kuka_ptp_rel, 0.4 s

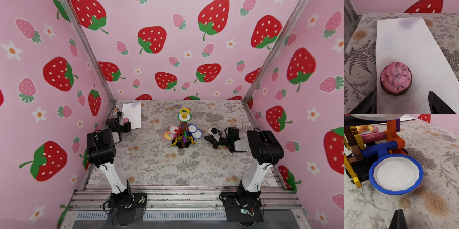R joints 0 110 36 31 -56 -39, 361 -171 32, 42 82 -38, 89 -45 2, 0. L joints 18 113 53 26 17 10, 482 412 48, 85 -3 -53, -3 -100 1, 71. Camera -118 62 886, 63 0 -78, -1 -100 -1

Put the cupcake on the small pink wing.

L: PTP_REL {A1 -0.20, A2 0.03, A3 0.02, A4 0.02, A5 0.01, A6 0.06}
L: GRIP(70.8)
